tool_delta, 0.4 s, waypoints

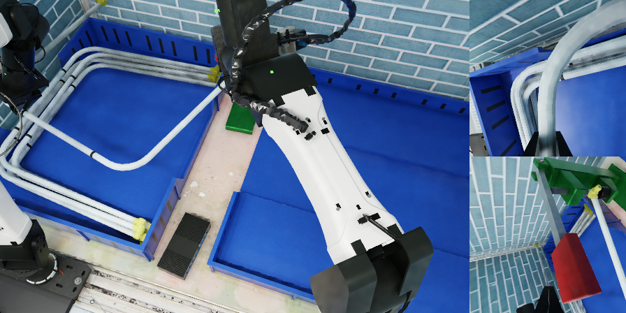R -14 436 503, -19 48 86, 19 87 -45, 0. L -501 625 518, -44 89 -11, 51 35 79, 13. Camera 800, -1 85 52, 100 1 0

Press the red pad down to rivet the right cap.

R495557531479499501500 L503502498499502501487
